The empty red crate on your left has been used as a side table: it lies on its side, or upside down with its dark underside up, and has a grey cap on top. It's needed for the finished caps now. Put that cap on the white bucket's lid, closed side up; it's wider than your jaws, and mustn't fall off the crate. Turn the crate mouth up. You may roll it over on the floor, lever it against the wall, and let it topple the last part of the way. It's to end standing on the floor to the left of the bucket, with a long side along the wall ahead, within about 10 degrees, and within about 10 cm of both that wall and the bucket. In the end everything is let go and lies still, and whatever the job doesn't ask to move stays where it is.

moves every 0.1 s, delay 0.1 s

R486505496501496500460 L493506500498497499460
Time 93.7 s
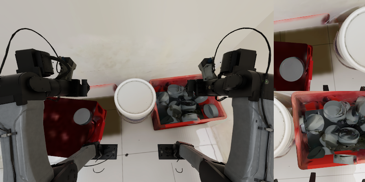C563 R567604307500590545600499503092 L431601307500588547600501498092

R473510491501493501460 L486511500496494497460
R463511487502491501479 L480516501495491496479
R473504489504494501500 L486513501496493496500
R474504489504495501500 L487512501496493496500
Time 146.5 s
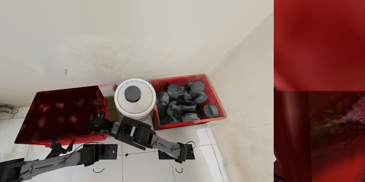C563 R417696272420560499560580499093 L377696261529534590436437544093

R478452508501500510500 L487451542515482487500
R478452508501500510500 L487452542516482488500
R479452508500500511500 L487451543516483488500
R479452509500500511500 L487451543516483488500
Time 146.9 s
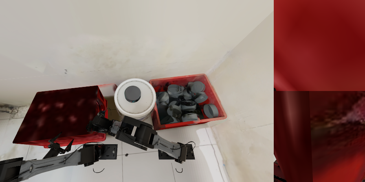C563 R417693272420560497561579496093 L376692261529537588436439546093

R479452509500501511500 L487451543516483488500
R479452510501501510500 L488450544517482489500
R479453510501501510500 L488451544517482489500
R479453510501501510500 L488451544517483489500
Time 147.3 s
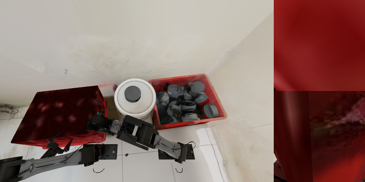C563 R417690273421561495561579493093 L376689261529540587436441549093

R480453511501501510500 L488451545518483488500
R480453511501501510500 L488450545518483489500
R480452511501501510500 L489450545518483489500
R480452512501501511500 L489449546518484490500
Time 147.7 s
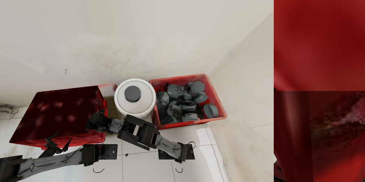C563 R416688273421561494562578490093 L376686262529543585435443551093

R480453512501501510500 L489450546519484490500
R480454512501501510500 L489450546519484490500
R480454513501501510500 L490450546519484490500
R481453513502501511500 L490450547520484490500
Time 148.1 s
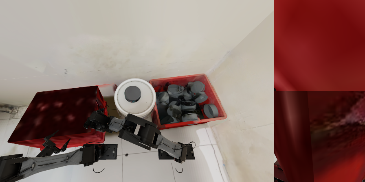C563 R416685274422562492562577487093 L376683262530546584435446553093

R481453513502501511500 L490450547520485491500
R481453513502501510500 L491451547520485491500
R481452513501501510500 L492450548520485490500
R481452513501501510500 L493450548520485490500
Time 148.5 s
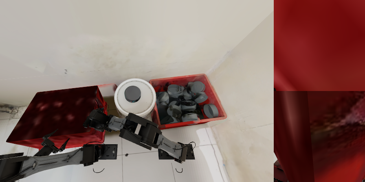C563 R416683274422562490563576485093 L376681263530548582434448555093

R481453513501501510500 L493451549520486490500
R481453513502501510500 L494451549521486490500
R481455512503501511500 L494454548522486490500
R481457512504501511500 L494456547523486491500
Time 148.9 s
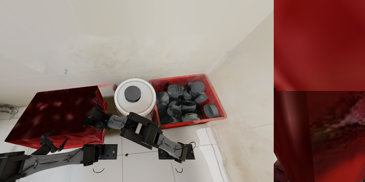C563 R415681275423562488563575482093 L376678264531551580434451557093

R482458511504501511500 L494457547523486491500
R482458511505501511500 L494457547524486491500
R482459511505501511500 L494457547524486491500
R482459511505501511500 L494457547524486492500
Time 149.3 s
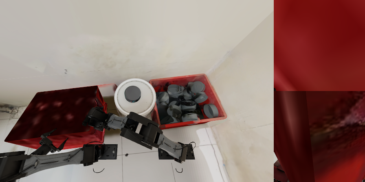C563 R415681275423562487563575481093 L376678264531552580434451557093

R482459511505501511500 L494457547524486492500
R482459511505501511500 L494457547524486492500
R481456512505501513500 L494458546524486492500
R481453514506500515500 L495458545524486493500
R481450514506500516500 L494457545524486493500
R480448513506500516500 L493457545524486494500
R480447514506501515500 L493456546523486493500
R480445515506501514500 L494454547523486493500
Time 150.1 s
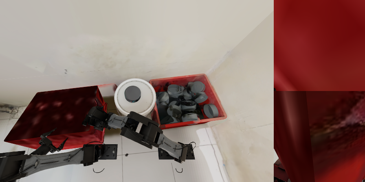C563 R415680275422561486562576481093 L375677264530552580434451557093

R480444515506501514500 L494452548522487493500
R479443516505502513500 L494451548522487493500
R479443517505502513500 L494451549522488492500
R479443517504502513500 L495451549523488492500
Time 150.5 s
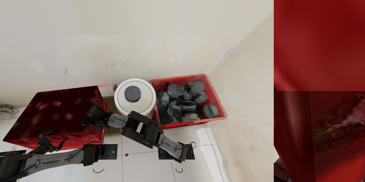C563 R415678276421560485562576480093 L375675264530553579433452557093

R480444518504502513500 L495451549522488492500
R480444518504502512500 L495451550522489492500
R480444518505502512500 L495450550522489492500
R480444518505502512500 L495451551522489492500
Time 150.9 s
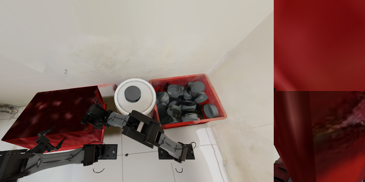C563 R415676276422560483562575478093 L375673265530555578433454558093

R481445519505502512500 L496451551522489492500
R481445519505503512500 L496451551522489492500
R481445519505503513500 L496451552523489492500
R481445520505503512500 L497451552523490492500
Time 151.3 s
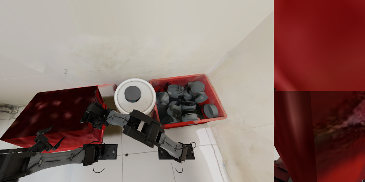C563 R414674277422560481563574476093 L375670266530558576433456560093

R481446520505503512500 L497451552523490492500
R481446521505503512500 L498451553523490492500
R482449520506503512500 L498453552524490492500
R482450519506503512500 L498455551525490492500
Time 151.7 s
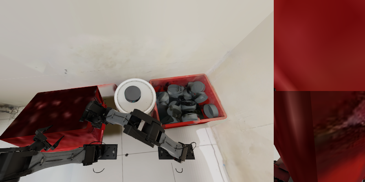C563 R414672278422560480563573474093 L374668267530560574433458561093

R482452518507503512500 L498457550525490492500
R482453518508503512500 L499458550525491492500
R482453518508503513500 L499459550526491493500
R482454517508503513500 L499459550526491493500
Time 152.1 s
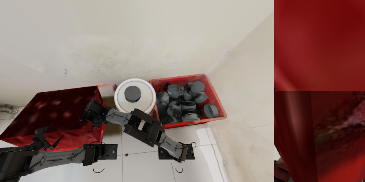C563 R414671278422560479563573473093 L374668267531560574432459561093

R483454517508503512500 L499459549526490493500
R483454517508503512500 L499459549526490493500
R483453519508503512500 L498457549525491493500
R484452521508503512500 L498455549525491493500
R484451522507503512500 L497453551525491493500
R484451523507503511500 L497453551524491494500
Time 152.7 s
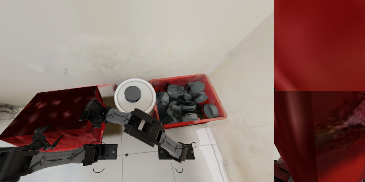C563 R414670279422559479563573472093 L374667268531560574432460561093

R484451524506503511500 L497452552523491494500
R484451524506504511500 L497451553523491494500
R484453524506504511500 L497452553523492494500
R485454524506504510500 L497452553523492494500
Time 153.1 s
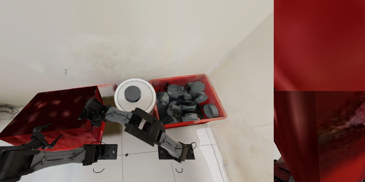C563 R413668280422559478563572471093 L374665269531561573432461562093

R485455524506504510500 L498452553523492494500
R486456524506504510500 L498453553523493495500
R486458524505504509500 L498453553523493495500
R486459524505504509500 L498454553523493495500
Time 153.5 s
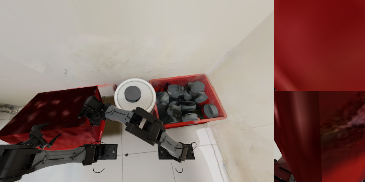C563 R413665281422559477563571469093 L373662270532563571432463563093

R487461524505504509500 L498455553522493495500
R487464523505503508500 L499455553522494495500
R488466522504503508500 L500455554522494495500
R488469521504503508500 L500456554523495495500
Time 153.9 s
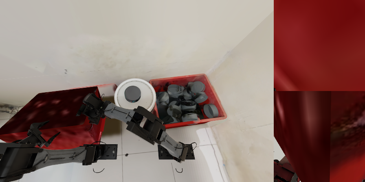C563 R412662284422558477562571468093 L373660272532565569431466564093

R488473519503503507500 L500457553523495495500
R488474517503502506500 L500458551522495495500
R489478514502501505500 L500459550521495496500
R489481511501500505500 L500461546519496496500
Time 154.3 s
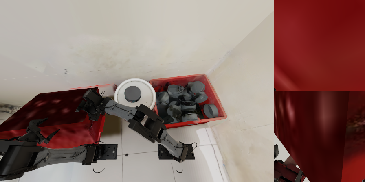C563 R412658289420557480560572466093 L373657276533563570430466563093

R489486508500500504500 L500462544518496497500
R489489507499499504500 L501463544517497497500
R490492506498499503500 L502464543516497497500
R490496506497499503500 L502465544516498497500
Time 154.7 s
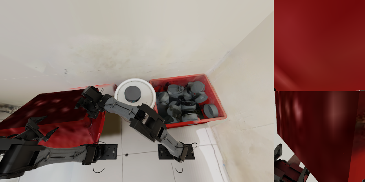C563 R412653292420556481559572465093 L372654278533563570429468563093

R490499505497499502500 L503466543515498497500
R491502504496498501500 L503467542514498497500
R491503504496498501500 L504468542514498497500
R491503503495498501500 L504468542514499497500
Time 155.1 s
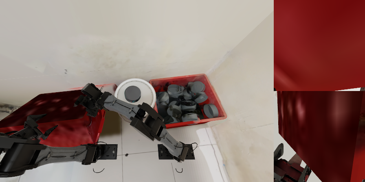C563 R411651294420556480559572463093 L372652280533565569429470563093

R492505501496498501500 L505470540514499497500
R492507499497498501500 L505472537515499497500
R493509497498498501500 L506474535516499497500
R493509496498498501500 L506474534516499497500
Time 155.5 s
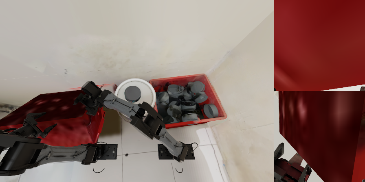C563 R411650296419555479559571462093 L371651282533566568428471564093

R493510496498498501500 L506474534516499497500
R493510496498498501500 L506474534516499497500
R493510496498498501500 L506474534516499497500
R493510496498498501500 L506474534516499497500
R493510496498498501500 L505474536515499498500
R493510496498498501500 L505474538513499498500
R495516498497499499500 L506474539512499499500
R497523499497499497500 L507473540512500499500
R499529501497500496500 L507472541512500499500
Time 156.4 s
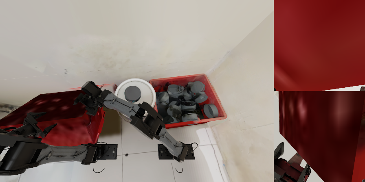C563 R411650296419555479559571462093 L371651282533568565428473564093

R501535502496501494500 L506473542513500499500
R507547509497503491500 L506472541514500499500
R514559515497505487500 L506472541516499498500
R513560514497505487500 L506472540518499498500
